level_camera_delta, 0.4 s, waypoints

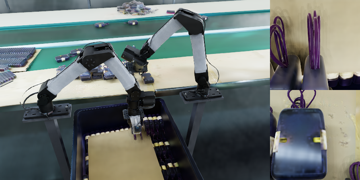R 0 655 1075, -18 72 68, 96 -2 27, 69. L -7 834 812, -2 100 5, -99 -2 -17, 25. Camera 697, 0 60 80, 100 0 0

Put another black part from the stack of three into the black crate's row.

R492499498500499501499 L501505500500500500515
